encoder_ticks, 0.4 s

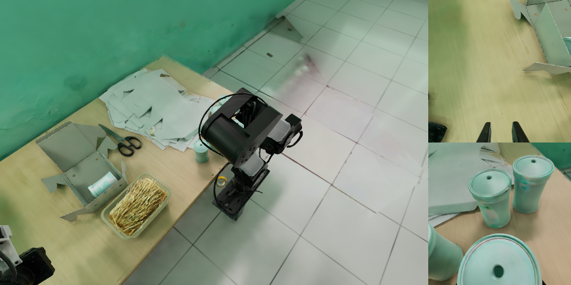R joints -98 66 15 -36 -60 -81, 129 -433 51, 86 -15 -50, -21 -97 -7, 44. L joints -18 53 32 -27 1 -2, 257 201 112, 62 -23 -75, -30 -95 4, 22. Camera -116 4 711, 35 -43 -83, -78 -63 0
938,2793,2218,1639,1363,1123,44,1840,2653,2407,1736,2060,2022,22

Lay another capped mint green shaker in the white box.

1000,2694,2425,1346,1423,1169,0,1840,2653,2407,1736,2060,2022,22
